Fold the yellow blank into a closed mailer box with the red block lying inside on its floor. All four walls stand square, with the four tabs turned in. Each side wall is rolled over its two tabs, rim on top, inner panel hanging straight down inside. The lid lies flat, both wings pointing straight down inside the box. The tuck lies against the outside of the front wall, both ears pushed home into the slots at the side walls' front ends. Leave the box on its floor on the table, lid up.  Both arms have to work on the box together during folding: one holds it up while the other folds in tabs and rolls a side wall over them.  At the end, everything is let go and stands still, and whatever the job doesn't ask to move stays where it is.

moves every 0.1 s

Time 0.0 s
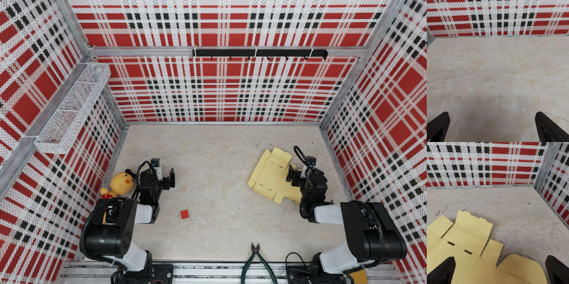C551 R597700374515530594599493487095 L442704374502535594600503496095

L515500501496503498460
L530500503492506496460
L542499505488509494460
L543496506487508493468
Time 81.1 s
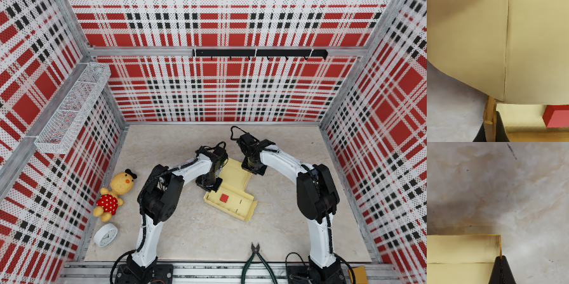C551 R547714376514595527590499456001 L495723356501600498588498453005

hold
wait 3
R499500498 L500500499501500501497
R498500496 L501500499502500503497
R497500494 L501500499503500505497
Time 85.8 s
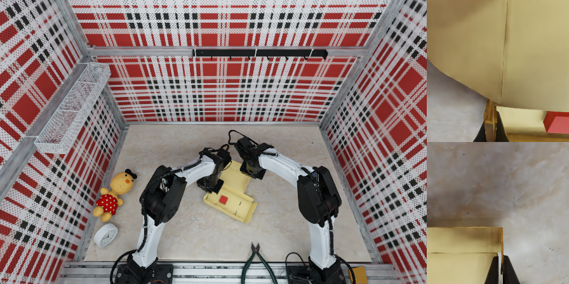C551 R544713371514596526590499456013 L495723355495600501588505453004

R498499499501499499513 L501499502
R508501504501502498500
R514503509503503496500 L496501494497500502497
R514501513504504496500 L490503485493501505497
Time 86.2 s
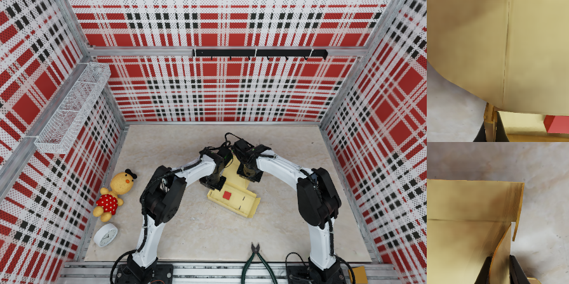C551 R541714368510597523591500458020 L499722359500600507589503455004

R513500514505503496500 L488503483493502505497
R511499513505503496500 L488503484493502505497
R505489508504502497500 L489503486494501504497
R500479502503501498500 L491503488495501504497
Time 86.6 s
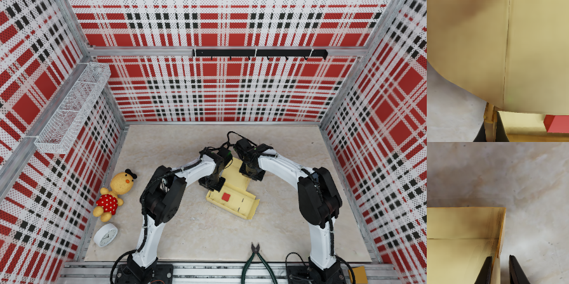C551 R545713370514596525590498456020 L497722357498600504589504454004

R496469498 L493503491496501503497
R494462495 L496502494497501502497
R495468494 L498502497
R495476493
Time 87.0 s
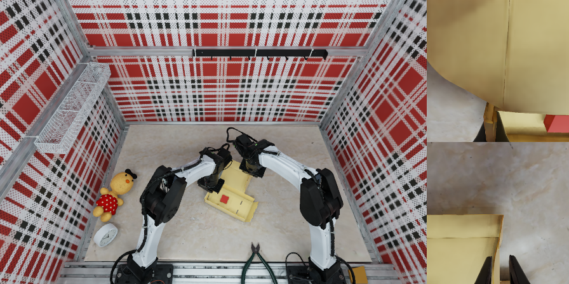C551 R544706370516595527590498456020 L496723355495600501589505454004

R503481486499500508500
R510483479497500514500
R515482472496499521500 L500497501
R516481473496498524500 L500492500500500499497
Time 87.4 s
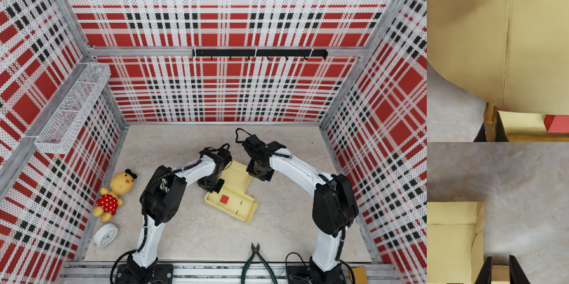C551 R551703363507597522589504454020 L496723355495600501588505453004

R511483475496496526500 L500487501500500498497
R505486475496494527500 L501483502
R488490470497494521480 L502480503501500497497
R473492465499494514480 L503477506501499496497
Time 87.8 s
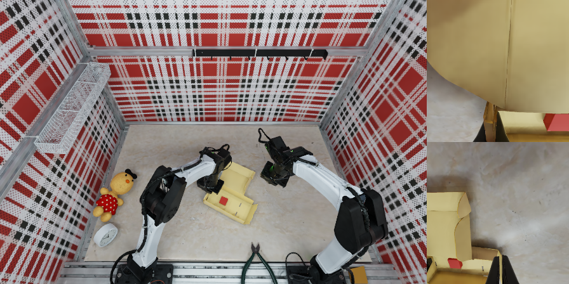C551 R557700354489598519586519453002 L495722354494600498588504452004

R464494466500495509495 L504476507502499495497
R462495464500497507500 L503478508503499495497
R467496465500501506500 L503482507503499496497
R472495467500502505500 L504482506504499496497
